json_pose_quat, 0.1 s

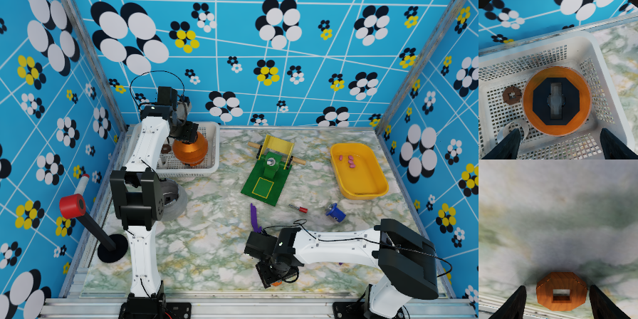R 107 -40 14, 0 2 -100, 36 -93 -1, 65. L 550 266 177, 54 -14 -83, -25 -97 0, 83. Camera -126 86 876, 62 -2 -78, -1 -100 2
{"right": {"position": [0.107, -0.040, 0.014], "rotation": [0.008, -0.983, -0.186, -0.002], "gripper": 0.065}, "left": {"position": [0.550, 0.266, 0.177], "rotation": [0.037, 0.949, -0.121, 0.288], "gripper": 0.083}}

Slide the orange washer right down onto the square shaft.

{"right": {"position": [0.107, -0.042, 0.009], "rotation": [0.000, -0.983, -0.185, 0.000], "gripper": 0.025}, "left": {"gripper": 0.084}}
